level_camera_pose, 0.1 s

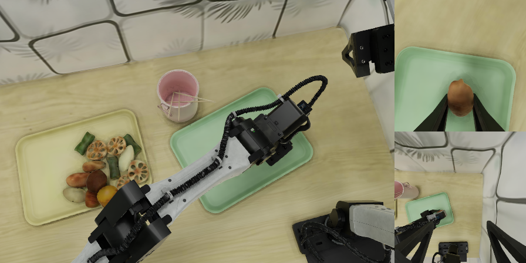R 301 492 309, -10 88 47, 97 -2 24, 94. L 183 770 233, 37 88 30, 62 1 -78, 39. Camera 797, 0 95 31, 100 0 0
R575623327490588547597498524094 L546692308537588530562501422039

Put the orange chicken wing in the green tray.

L547694307538588529560500420051
